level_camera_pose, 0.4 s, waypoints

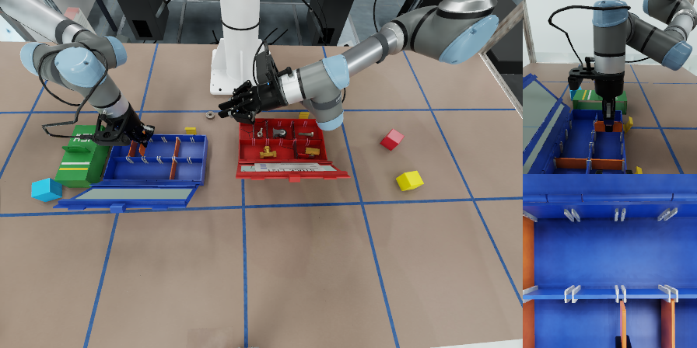R -366 649 404, 0 100 1, -100 0 -2, 3. L -79 487 418, -91 42 -4, -4 0 100, 24. Camera 704, 4 91 42, 100 -5 0
R409662351500600501400500498003 L480622355409542496496500600024

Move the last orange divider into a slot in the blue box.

R409663351499600500400499498000 L480622355409542496496501600024
